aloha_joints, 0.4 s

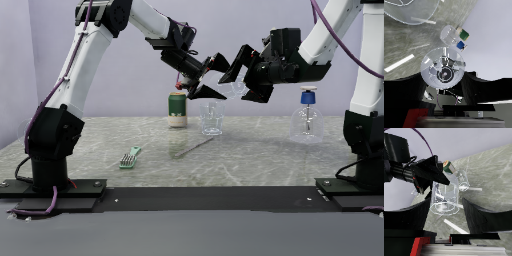R joints 26 87 33 46 -5 34, 372 -83 162, 84 52 -14, 36 -75 -56, 86. L joints -29 125 102 -28 44 -76, 393 -65 162, 7 -82 -56, 49 -46 74, 77. Camera -705 46 303, 97 -1 -23, -1 -100 0
[-0.501, 2.176, 1.783, -0.492, 0.772, -1.323, 0.89, 0.448, 1.511, 0.572, 0.802, -0.083, 0.586, 1.00]

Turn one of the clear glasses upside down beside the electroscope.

[-0.501, 2.176, 1.783, -0.492, 0.770, -1.323, 0.71, 0.449, 1.511, 0.574, 0.804, -0.086, 0.588, 0.60]
